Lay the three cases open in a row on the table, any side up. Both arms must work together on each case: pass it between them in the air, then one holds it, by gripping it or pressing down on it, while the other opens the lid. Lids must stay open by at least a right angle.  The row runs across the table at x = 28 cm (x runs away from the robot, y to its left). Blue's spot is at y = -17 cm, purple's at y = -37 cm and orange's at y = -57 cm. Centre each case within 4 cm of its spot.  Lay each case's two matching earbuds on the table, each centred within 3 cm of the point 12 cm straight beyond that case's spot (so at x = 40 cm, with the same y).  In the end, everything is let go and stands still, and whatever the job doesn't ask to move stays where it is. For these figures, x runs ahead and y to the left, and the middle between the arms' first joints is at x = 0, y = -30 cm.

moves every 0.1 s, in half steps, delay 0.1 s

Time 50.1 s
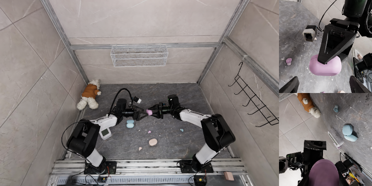C551 R514681352405529508520582447041 L509680350595528515529443423081

L538508511501500497500
L540510510501502497494
L533516513500500500494
L517516512
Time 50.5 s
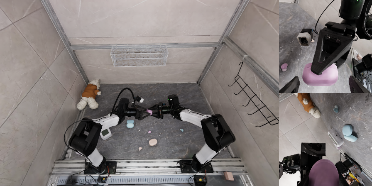C551 R514681352405529509520582447041 L514680350595527513526444422076

L510514511
L506516508
L506516508
L505516506
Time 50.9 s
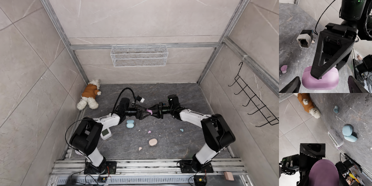C551 R514681352405529509520582447041 L514680351595527514527444422076

L504514505
L504508503
hold
hold
